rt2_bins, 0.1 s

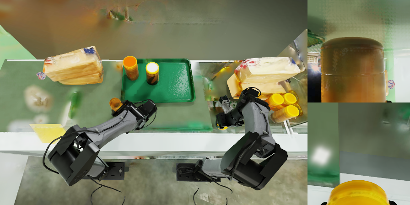R 226 -357 63, -2 2 -100, 15 -99 -2, 58. L 289 169 96, 56 63 -55, -75 66 0, 53. Camera 19 -2 813, 39 -1 -92, 2 -100 2

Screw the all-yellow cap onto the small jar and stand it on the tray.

0 134 143 134 130 129 153 207 122 117 129 128 128 123 222
